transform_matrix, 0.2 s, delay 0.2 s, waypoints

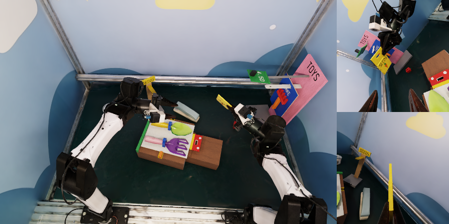R 383 -203 301, 74 67 2, 59 -67 45, 3. L 337 25 326, 0 -98 -19, -58 16 -80, 45. Camera -100 17 963, 56 4 -83, 4 -100 -1
right matrix: -0.317 0.594 0.740 0.383 0.317 -0.669 0.672 -0.203 0.894 0.447 0.024 0.301; gripper: 0.003
left matrix: -0.813 -0.582 -0.004 0.337 -0.107 0.156 -0.982 0.025 0.573 -0.798 -0.189 0.326; gripper: 0.045

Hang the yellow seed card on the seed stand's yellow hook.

right matrix: -0.761 0.569 0.313 0.330 0.233 -0.210 0.950 -0.107 0.605 0.796 0.027 0.318; gripper: 0.000
left matrix: -0.841 -0.540 -0.032 0.329 -0.061 0.153 -0.986 0.014 0.537 -0.828 -0.161 0.342; gripper: 0.046
